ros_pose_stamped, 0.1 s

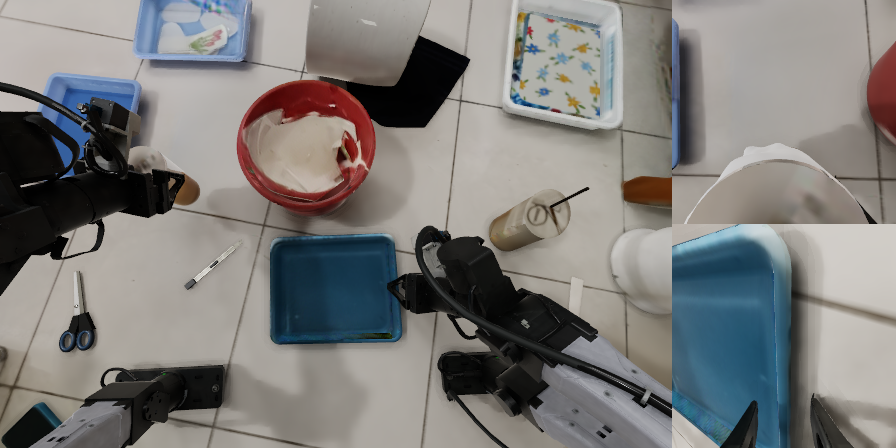R 171 -140 24, 12 48 -87, -2 -88 -48, 36. L 374 284 143, 56 -12 -82, -23 -97 -1, 67. Camera 203 -1 557, 19 -3 -98, -4 -100 2
right_pose: {position: {x: 0.1709, y: -0.1402, z: 0.0244}, orientation: {x: -0.967, y: 0.025, z: -0.055, w: 0.249}}
right_gripper: {position: 0.0358}
left_pose: {position: {x: 0.3743, y: 0.2844, z: 0.1429}, orientation: {x: 0.947, y: -0.113, z: 0.298, w: 0.029}}
left_gripper: {position: 0.0666}

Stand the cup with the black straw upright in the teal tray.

right_pose: {position: {x: 0.1741, y: -0.1561, z: 0.0477}, orientation: {x: -0.965, y: 0.025, z: -0.070, w: 0.253}}
right_gripper: {position: 0.0424}
left_pose: {position: {x: 0.3445, y: 0.2539, z: 0.1392}, orientation: {x: 0.954, y: -0.099, z: 0.283, w: 0.031}}
left_gripper: {position: 0.0643}
